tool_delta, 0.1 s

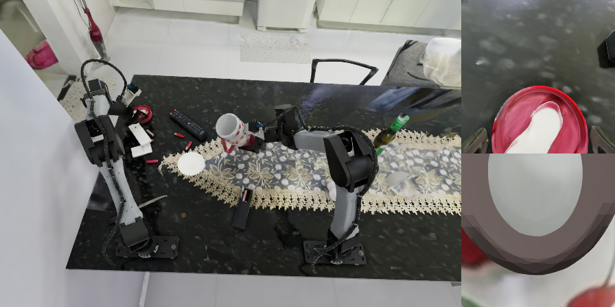R 55 788 561, -93 34 11, 1 -29 96, 77. L -391 856 748, 47 72 52, 76 -2 -66, 93. Camera 892, 1 85 53, 100 -2 0

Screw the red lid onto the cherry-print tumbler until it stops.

R500500500500500500459 L491498512500498500501
